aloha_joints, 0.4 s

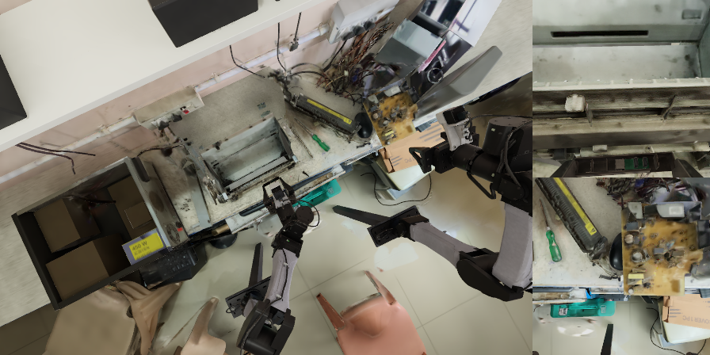R joints -13 75 100 -83 -5 -12, 276 -358 326, 51 -3 -86, -2 -100 2, 92. L joints -51 101 46 20 -44 -28, 357 58 103, 91 -2 -41, -2 -100 1, 64. Camera 355 87 959, 4 -2 -100, -44 -90 0
[-0.896, 1.764, 0.803, 0.351, -0.771, -0.490, 0.69, -0.235, 1.318, 1.743, -1.454, -0.081, -0.203, 1.00]

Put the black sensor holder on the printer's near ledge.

[-0.877, 1.804, 0.831, 0.371, -0.761, -0.478, 0.64, -0.235, 1.318, 1.743, -1.454, -0.081, -0.203, 1.00]
